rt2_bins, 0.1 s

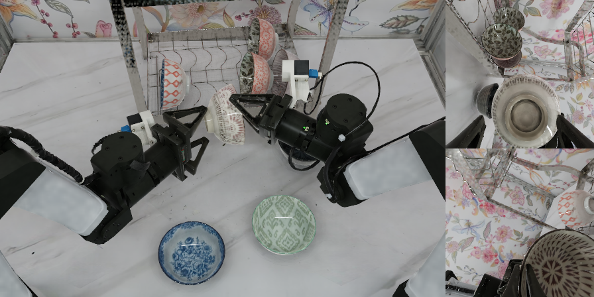R 335 -33 208, 50 86 9, 37 -12 -92, 8. L 324 30 149, 75 -66 -7, 10 1 100, 78. Camera -123 -3 708, 58 -1 -81, -1 -100 0

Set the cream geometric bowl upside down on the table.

0 128 128 128 128 128 128 255 128 128 128 128 128 128 40
